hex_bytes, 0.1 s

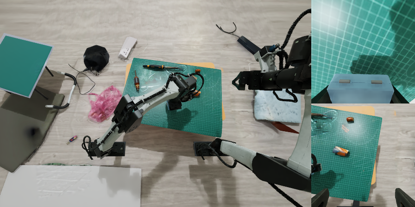R 376 413 235, 0 90 44, 100 0 0, 94. L 101 664 228, 0 100 2, 18 1 -98, 71. Camera 998, 0 95 32, 100 0 0

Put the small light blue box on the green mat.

8008008008008008000008068098408057F67FA4C6
